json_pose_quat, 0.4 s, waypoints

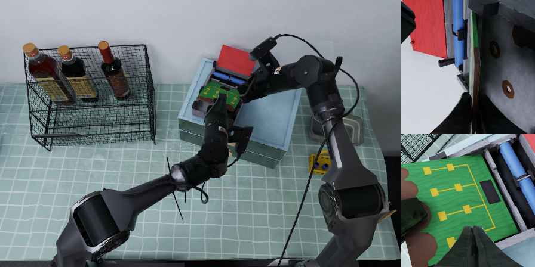R 443 -118 274, 32 52 -79, 72 -68 -16, 0. L 417 -53 240, 90 -7 -44, -42 16 -89, 2. Camera -1 1 937, 43 -1 -90, 0 -100 1
{"right": {"position": [0.443, -0.118, 0.274], "rotation": [0.193, -0.879, -0.353, -0.258], "gripper": 0.000}, "left": {"position": [0.417, -0.053, 0.240], "rotation": [0.386, -0.534, 0.658, -0.365], "gripper": 0.002}}

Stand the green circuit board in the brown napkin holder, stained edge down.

{"right": {"position": [0.383, -0.085, 0.336], "rotation": [0.292, -0.887, -0.244, -0.262]}, "left": {"position": [0.389, -0.038, 0.285], "rotation": [0.389, -0.536, 0.659, -0.357], "gripper": 0.000}}
